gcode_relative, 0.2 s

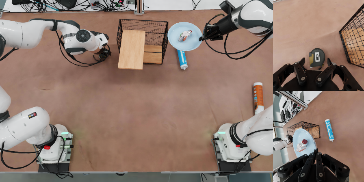R 465 -315 322, 10 53 -84, -15 -83 -54, 4. L 575 276 28, 32 -8 -94, -27 -96 -1, 89. Camera -89 22 1038, 35 1 -94, -1 -100 -1

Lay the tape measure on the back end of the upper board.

T1 G91 G1 X0.0 Y0.0 Z0.0 A0.0 B0.0 C0.0 S0.0
T2 G91 G1 X-0.2 Y-0.4 Z0.5 A0.1 B0.0 C0.1 S89.0
